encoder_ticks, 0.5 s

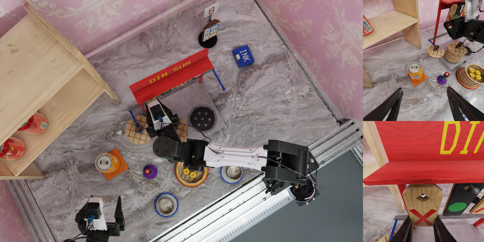R joints 52 111 72 19 54 17, 422 3 210, 98 -8 -20, -9 -100 -1, 33. L joints 15 42 44 -43 39 28, 239 260 240, 73 -46 -51, -53 -85 0, 76. Camera 186 39 1144, 15 -9 -98, -51 -86 0
2636,3314,2870,2265,2666,2238,33,2218,2530,2547,1563,2495,2372,76

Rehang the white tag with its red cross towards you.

2633,3324,2876,2267,2663,2237,21,2218,2529,2547,1563,2495,2372,77
